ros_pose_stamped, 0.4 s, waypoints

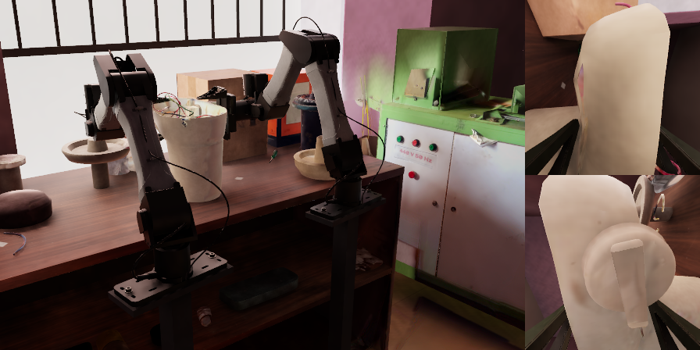R 413 -142 193, 21 98 -1, 1 -1 -100, 91. L 444 -47 198, -20 -98 -1, -4 0 100, 91. Camera -697 708 488, 68 -66 -32, -70 -72 0
right_pose: {position: {x: 0.4125, y: -0.1416, z: 0.1927}, orientation: {x: -0.707, y: 0.071, z: -0.079, w: 0.700}}
right_gripper: {position: 0.0913}
left_pose: {position: {x: 0.4443, y: -0.0475, z: 0.1976}, orientation: {x: 0.706, y: -0.083, z: -0.057, w: 0.701}}
left_gripper: {position: 0.0908}

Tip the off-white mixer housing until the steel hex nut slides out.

right_pose: {position: {x: 0.4110, y: -0.1453, z: 0.1906}, orientation: {x: -0.706, y: 0.079, z: -0.082, w: 0.699}}
right_gripper: {position: 0.0922}
left_pose: {position: {x: 0.4514, y: -0.0376, z: 0.1949}, orientation: {x: 0.709, y: -0.064, z: -0.059, w: 0.700}}
left_gripper: {position: 0.0918}
